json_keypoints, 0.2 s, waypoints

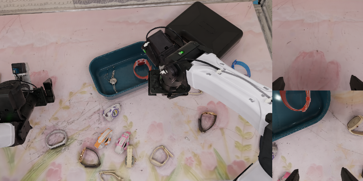R 303 -114 124, 22 7 -97, -4 -100 -8, 57. L 380 304 61, 86 2 -52, 3 -100 1, 89. Camera -20 -24 813, 42 -1 -91, -6 -100 -2
{"right": {"points": [277.2, -122.3, 241.1, 305.0, -76.2, 127.2, 301.7, -152.7, 121.3]}, "left": {"points": [277.8, 301.7, 123.0, 381.9, 249.5, 61.2, 379.0, 358.7, 60.5]}}

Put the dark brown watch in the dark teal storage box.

{"right": {"points": [243.1, -181.9, 234.2, 273.6, -137.7, 118.2, 252.8, -223.5, 113.7]}}
